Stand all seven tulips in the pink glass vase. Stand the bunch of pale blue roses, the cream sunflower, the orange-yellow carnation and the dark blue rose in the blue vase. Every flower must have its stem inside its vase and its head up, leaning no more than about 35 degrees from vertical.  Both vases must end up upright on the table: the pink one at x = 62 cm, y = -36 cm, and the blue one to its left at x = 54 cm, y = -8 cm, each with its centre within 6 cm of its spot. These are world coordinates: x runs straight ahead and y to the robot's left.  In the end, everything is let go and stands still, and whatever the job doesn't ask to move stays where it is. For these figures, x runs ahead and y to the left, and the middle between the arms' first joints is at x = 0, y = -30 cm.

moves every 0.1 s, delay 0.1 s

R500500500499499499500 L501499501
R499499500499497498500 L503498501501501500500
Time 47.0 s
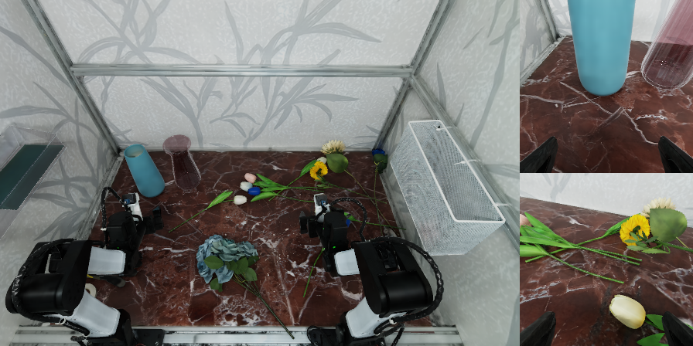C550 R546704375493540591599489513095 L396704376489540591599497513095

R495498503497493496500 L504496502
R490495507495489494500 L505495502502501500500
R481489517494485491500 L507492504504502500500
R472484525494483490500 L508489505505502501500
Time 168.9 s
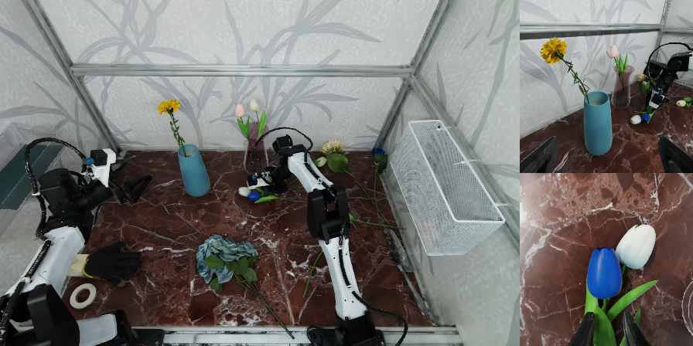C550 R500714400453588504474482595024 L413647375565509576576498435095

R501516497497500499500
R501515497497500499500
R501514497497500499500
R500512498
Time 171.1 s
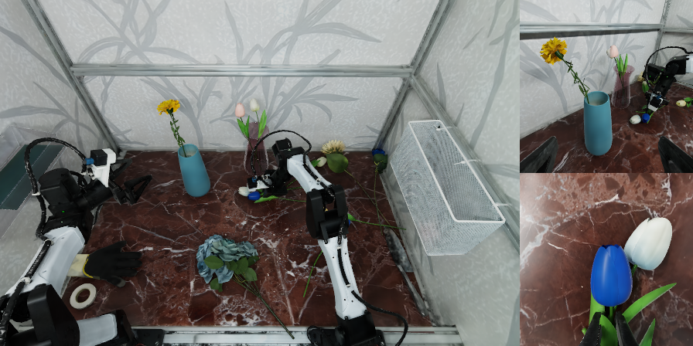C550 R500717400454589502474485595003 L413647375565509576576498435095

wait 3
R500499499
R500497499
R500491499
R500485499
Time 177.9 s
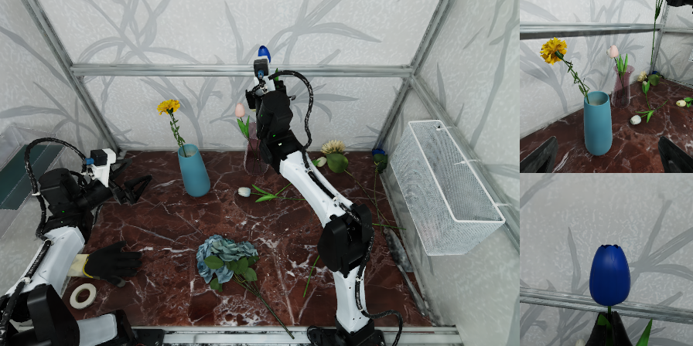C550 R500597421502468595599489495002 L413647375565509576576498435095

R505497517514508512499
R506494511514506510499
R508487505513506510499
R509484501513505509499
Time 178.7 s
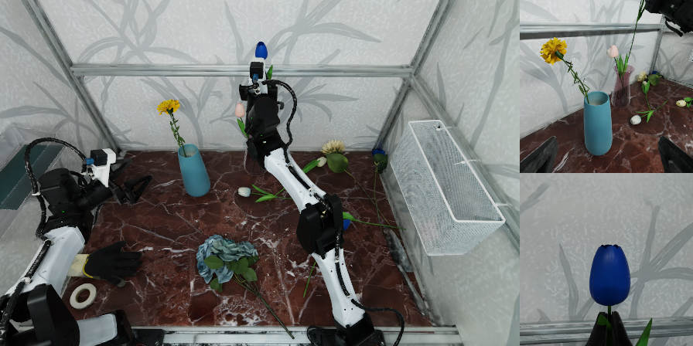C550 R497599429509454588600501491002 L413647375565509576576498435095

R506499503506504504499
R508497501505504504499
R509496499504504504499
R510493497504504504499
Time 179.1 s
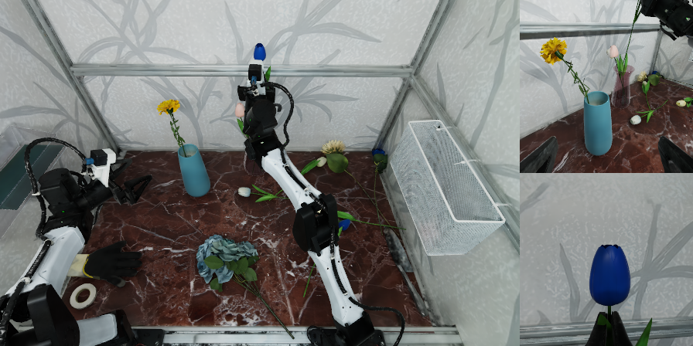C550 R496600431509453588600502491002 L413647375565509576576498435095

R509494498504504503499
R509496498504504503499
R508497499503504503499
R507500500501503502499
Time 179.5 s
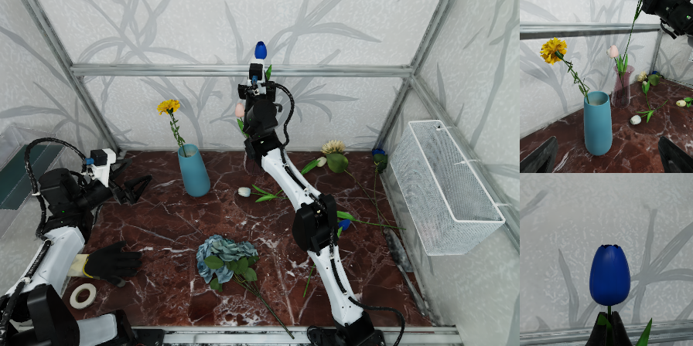C550 R497598430511450586599505489002 L413647375565509576576498435095

R505501501
R503502501
R501502501
R499502501
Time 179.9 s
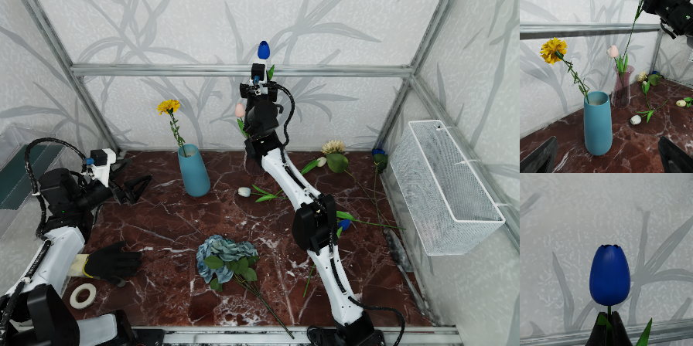C550 R499598430514450585599506487002 L413647375565509576576498435095

R498502501
R498502501
R498502501
R498502501
R498502501
R498502501
R498502501
R498502501
R499501500
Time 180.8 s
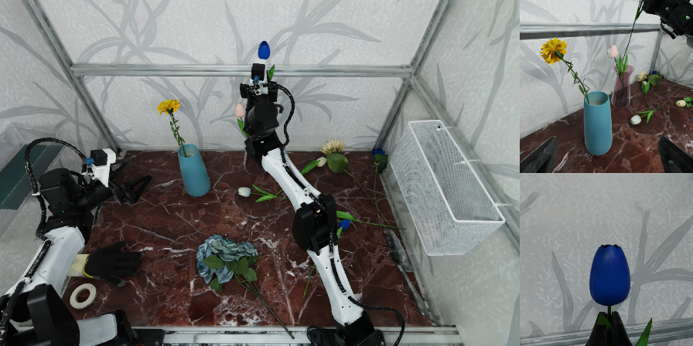C550 R499599430514450586599506487002 L413647375565509576576498435095

R499501500
hold
R500498499
R500497498
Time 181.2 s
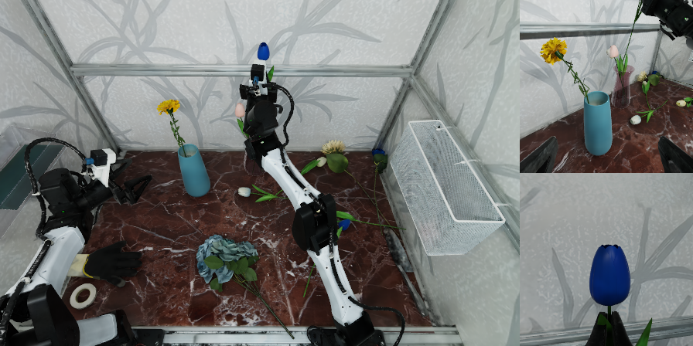C550 R498600431514451586599505487002 L413647375565509576576498435095

R500497498
R501499496502501499509
R502501494502502498500
R501508500499502497500
R502506502497501498500
R502504506496501499500
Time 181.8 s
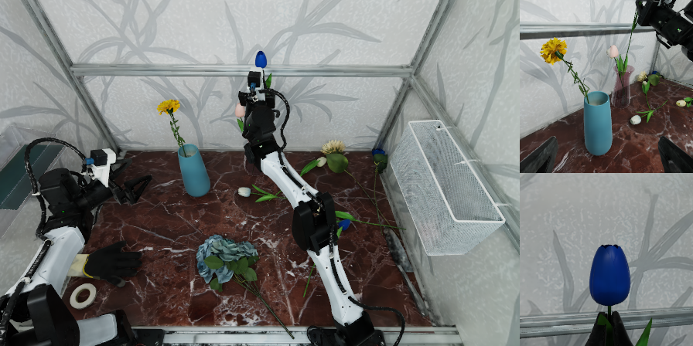C550 R497607433513454588599500486003 L413647375565509576576498435095

R500515513493500498500
R500514513493500499500
R499525518492500499500
R497536522489500499500
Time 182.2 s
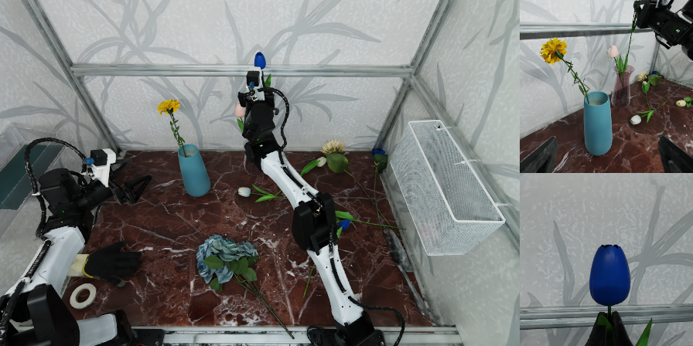C550 R496611436511460591599496486003 L413647375565509576576498435095

R497537520490500499500
R497541519489500499500
R498541517489501500500
R500536514490501501500
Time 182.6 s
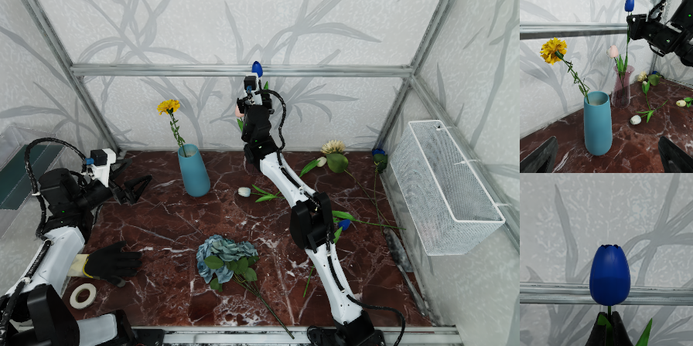C550 R494621440510469595599492488003 L413647375565509576576498435095

R501543513488501503500
R502549511487502504500
R502546509488502505500
R503545507487503506500
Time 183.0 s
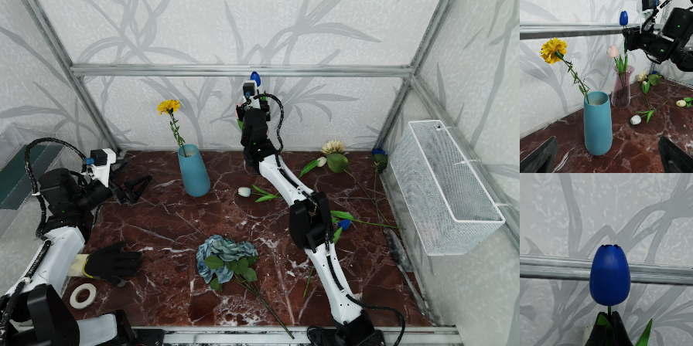C550 R493635444509482598599491489003 L413647375565509576576498435095

R503539504489503507500
R503533503491502506500
R503533503491502505500
R503527502492502505500
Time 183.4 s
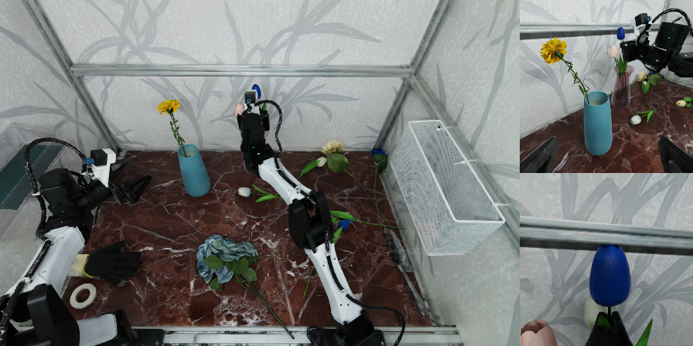C550 R493646445510493599599493489003 L413647375565509576576498435095

R503523501493503505500
R503521501494503505500
R503518501495502504500
R503518501497502504500
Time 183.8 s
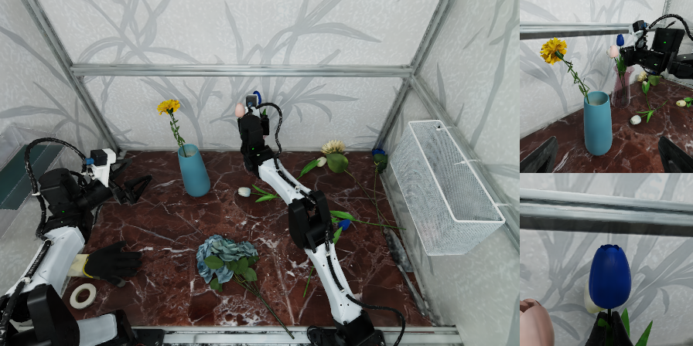C550 R494651445511499599599495489003 L413647375565509576576498435095

R502517501498502503500
R502514500499502503500
R502511500500502503500
R502511500501502503500
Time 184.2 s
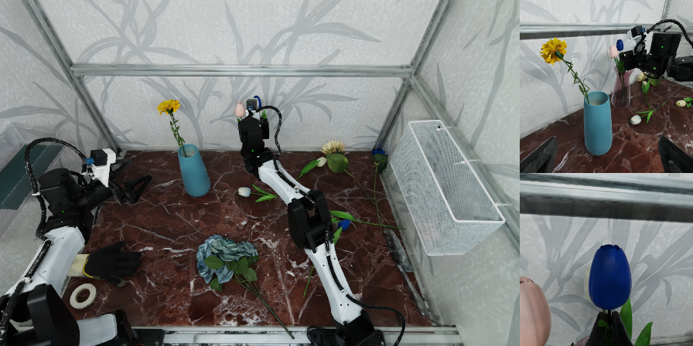C550 R494656445511503599599495489003 L413647375565509576576498435095

R502506500502502503500
R503504500502502503500
R502504501
R502504500
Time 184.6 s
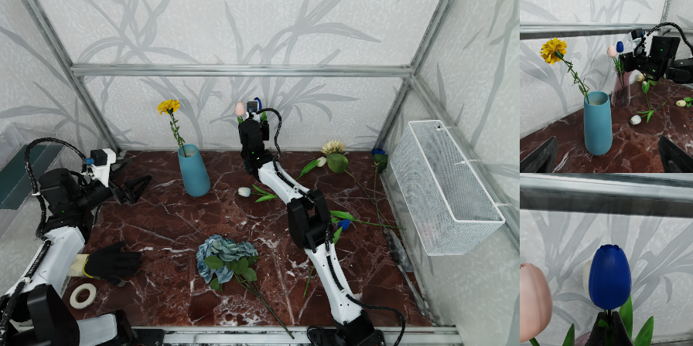C550 R494656445512501599599496488003 L413647375565509576576498435095

R502504500
R502504500
R502503501
R501504501
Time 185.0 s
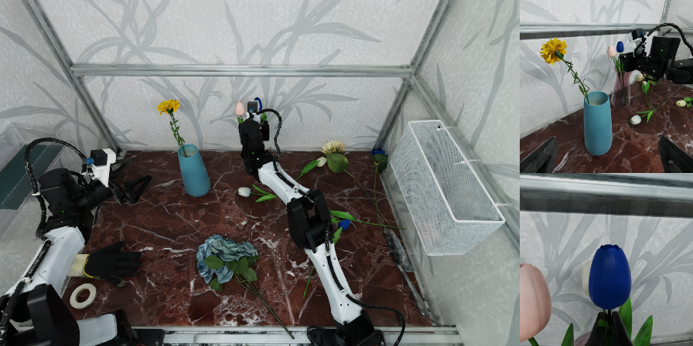C550 R494656445512501599599497488003 L413647375565509576576498435095

R500503501
R500503500
R500503501
R500503501
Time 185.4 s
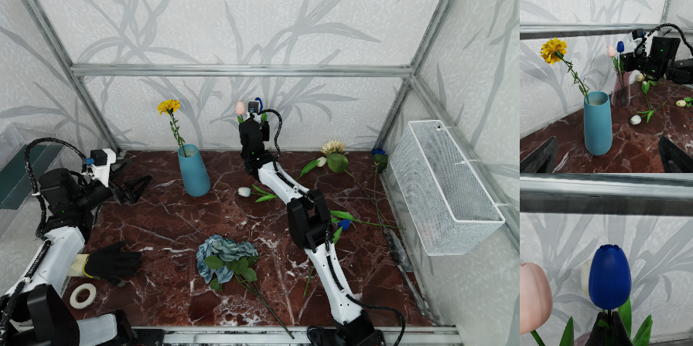C550 R495657445513501599599498487003 L413647375565509576576498435095

R499503501
hold
hold
R500498500
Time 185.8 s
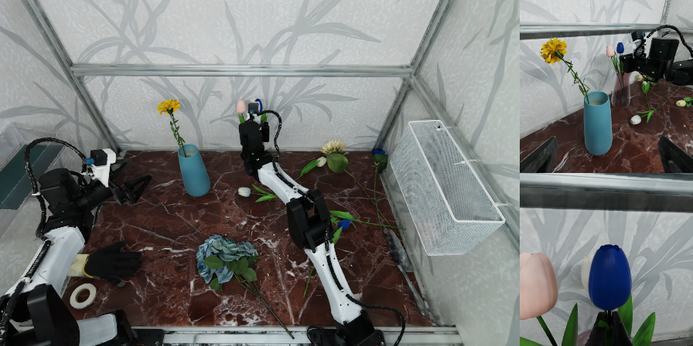C550 R494658445513502599599498487003 L413647375565509576576498435095

R500496500
R500496499
R500496499
R500496500500500499522
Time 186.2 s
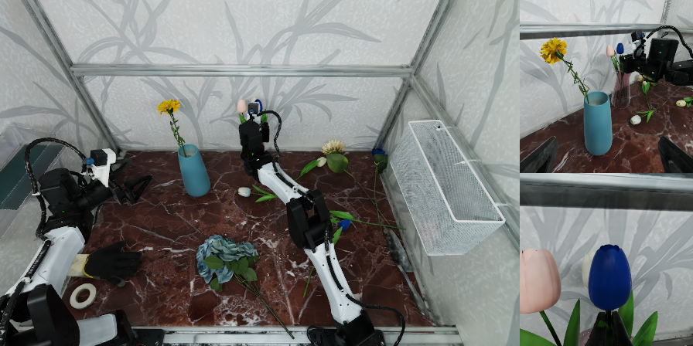C550 R494658445513502599599498487003 L413647375565509576576498435095

R501496500500500499522
R501496500500500500513
R500494499
R500494499
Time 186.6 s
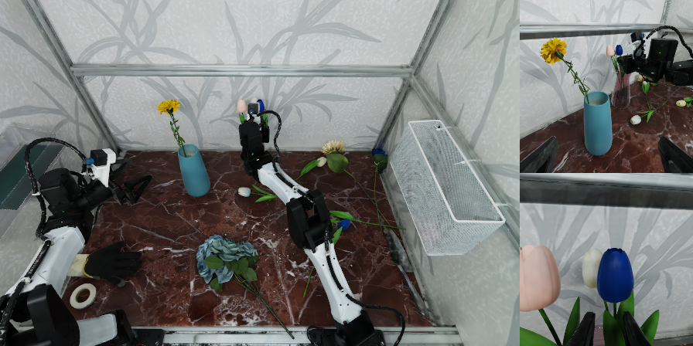C550 R494659445513503599599497487024 L413647375565509576576498435095

R500494499
R500492497
R499491495
R499488485
R499485475
R497484462499498499500
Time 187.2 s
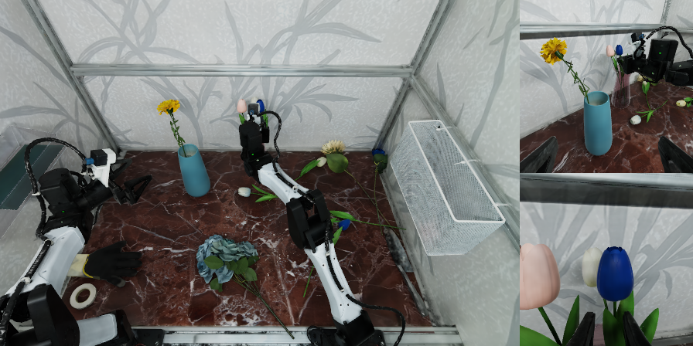C550 R495659444513503599599497487024 L413647375565509576576498435095

R494483453498495497500
R494480460499495498500
R498478469498490497500
R500480477495485496500
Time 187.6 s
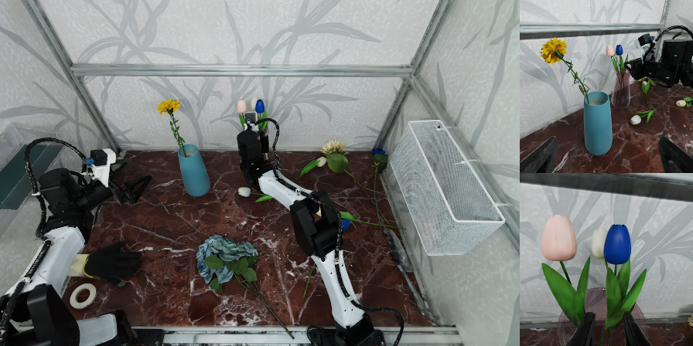C550 R492660432509509599599492492024 L413647375565509576576498435095

R501491476491481493500
R502498476488479491500
R504506476487478490500
R504513475485477490500
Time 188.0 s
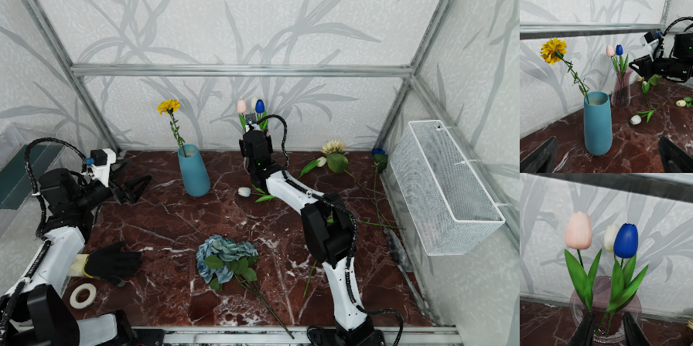C550 R493660426493520598598484510024 L413647375565509576576498435095

R502519474485476489500
R501522472484475489500
R501524471484475489500
R501524471484475490500
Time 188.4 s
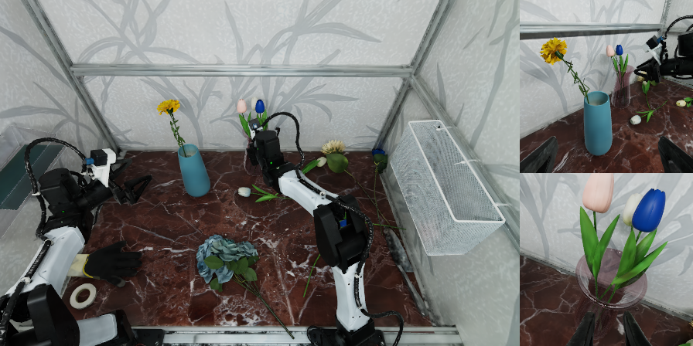C550 R495669421476538590592478533024 L413647375565509576576498435095

R502525470485475490500
R502526470485474490500
R502528469484474490500
R502528469484474490500
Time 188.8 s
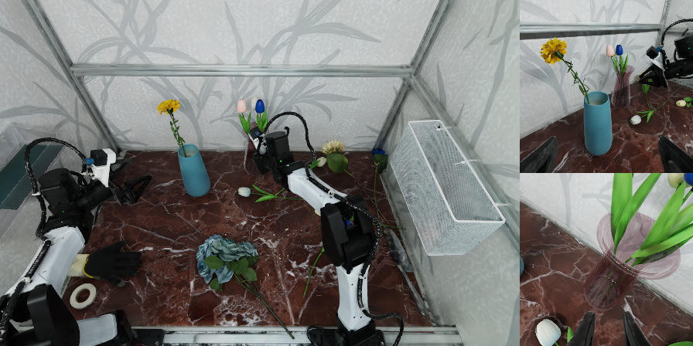C550 R497679415463554575579476556024 L413647375565509576576498435095

R500527471484474490500
R499526474485474490500
R497531477484474490500
R498543475481475489500
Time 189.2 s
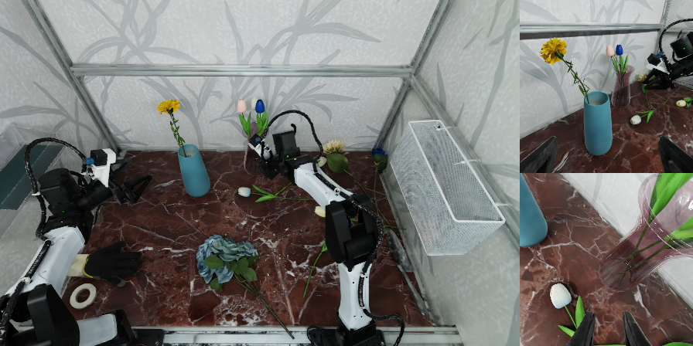C550 R498683410454566559563477574024 L413647375565509576576498435095

R499549473479475488505
R500548472478476488505
R500534475483481492500
R501529476484483493500
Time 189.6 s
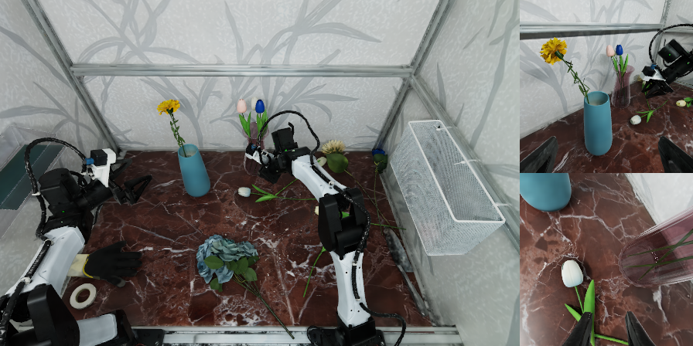C550 R497694408453580538544483588028 L413647375565509576576498435095

R502525476485484494500
R501523480486485495500
R501522480487488496500
R502522479486490496500
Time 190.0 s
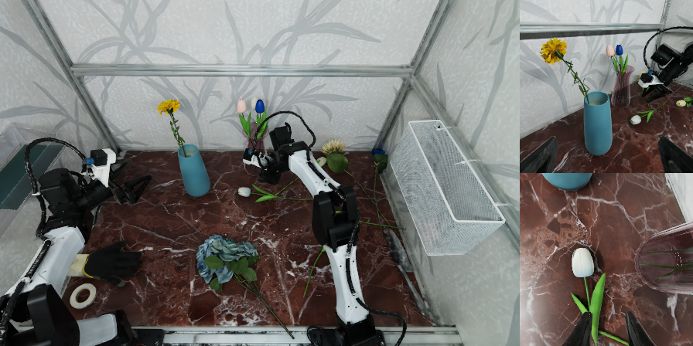C550 R497699406455585526531488594028 L413647375565509576576498435095

R501519481487490497500
R500517483488490497500
R500518482487491497500
R501519480487491497500
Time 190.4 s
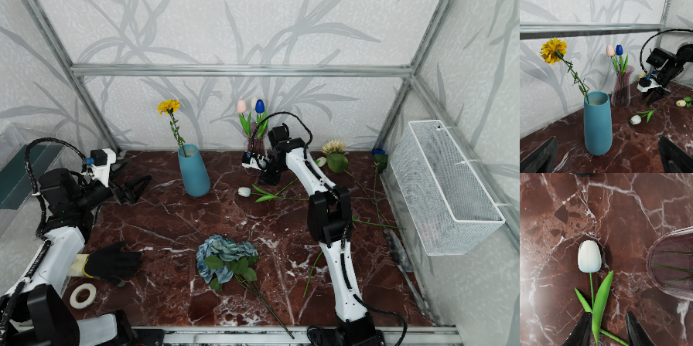C550 R497702405457588518523491597028 L413647375565509576576498435095

R501519480487492497500
R501516480488494498500
R500512481490496500500
R500510482491497500500
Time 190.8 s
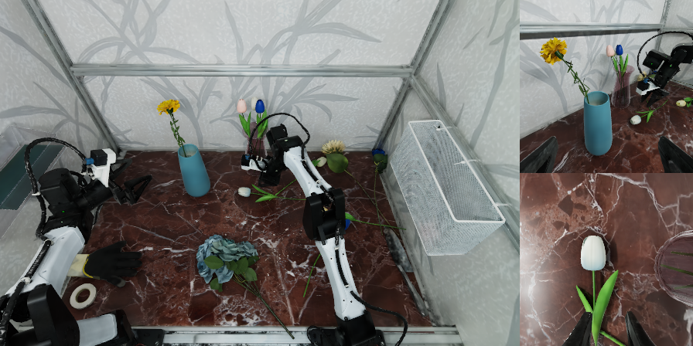C550 R497704404459590512518495598028 L413647375565509576576498435095

R499508484492498501500
R499507485492498501500
R499507486493498501500
R499506489494498501500
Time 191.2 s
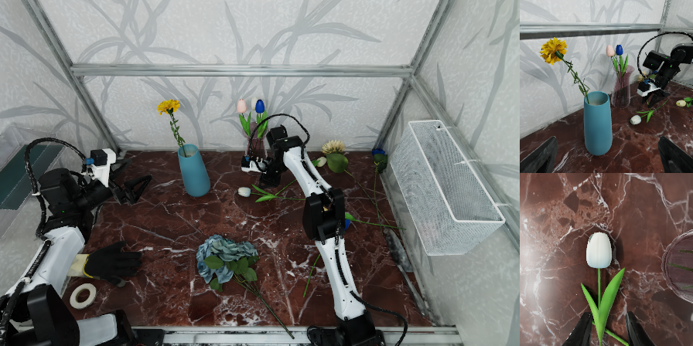C550 R497705402459591509517497599028 L413647375565509576576498435095

R499506492495499501500
R499506495497500501500
R499504498
hold
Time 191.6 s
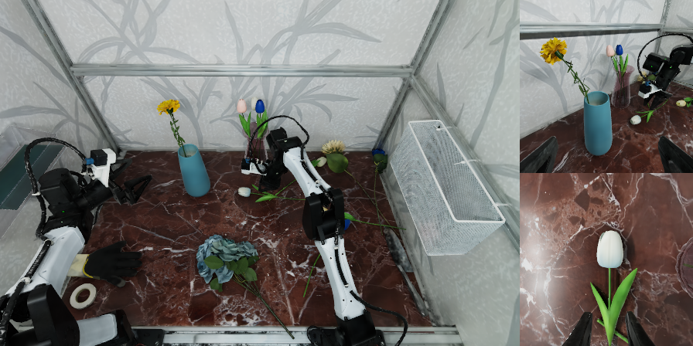C550 R497707400458591504516503599028 L413647375565509576576498435095

R500497502
R500495503
R500495502
R500494502
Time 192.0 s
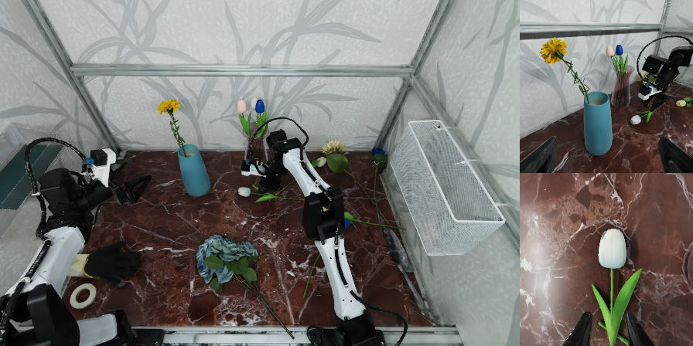C550 R497708400458591504516503599028 L413647375565509576576498435095

R500493502
R500493501
R500494501
R500494501
R499497501
R498501501
R494510502501499500500
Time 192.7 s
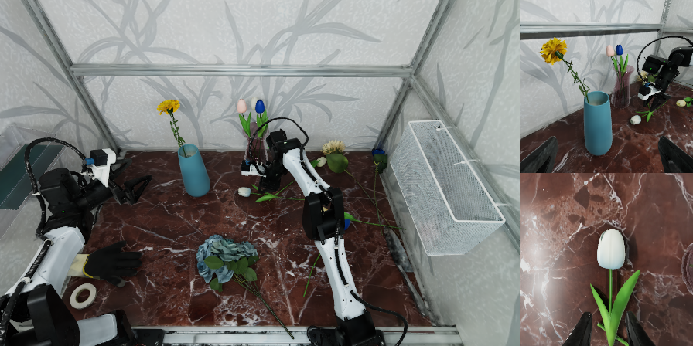C550 R497708400458591505516502599028 L413647375565509576576498435095

R492519503
R489525504
R487533503500499500500
R485535502
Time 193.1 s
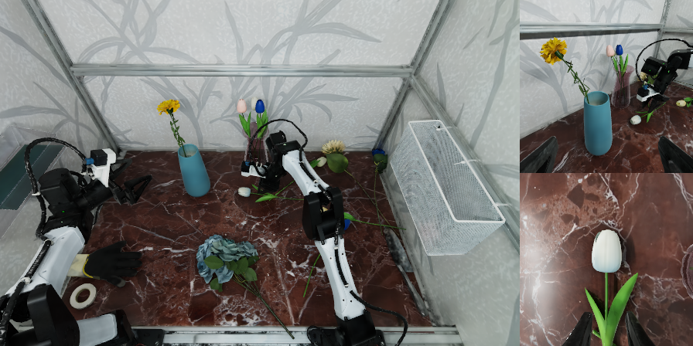C550 R496711402457590507516500599028 L413647375565509576576498435095

R485535501
R490533500497499499500
R495532498496500498500
R498528497495500498500
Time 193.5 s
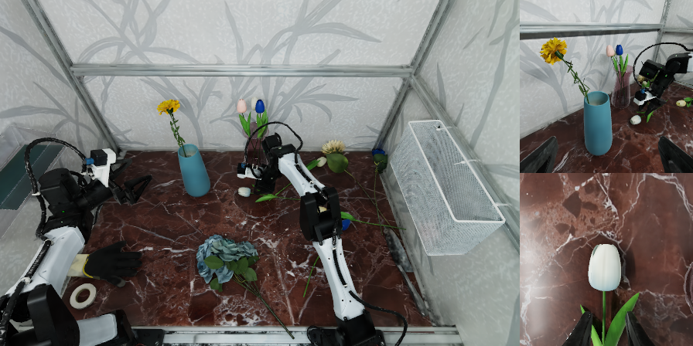C550 R492715402456590508515499599028 L413647375565509576576498435095

R499522498497500498500
R499520498497500498472
R499520498497500498472
R499519498497500498489
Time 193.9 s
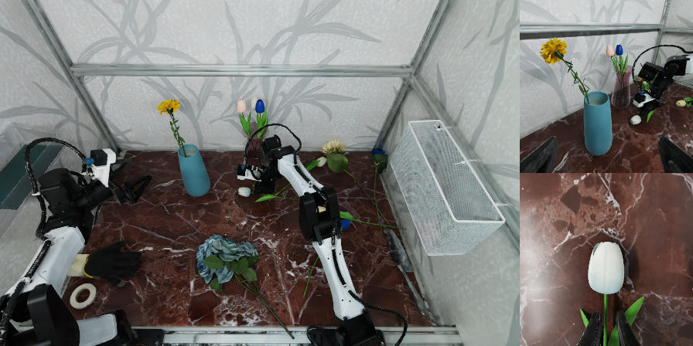C550 R492717402457590507515500599000 L413647375565509576576498435095

R499514498
R499504500
hold
R500498501
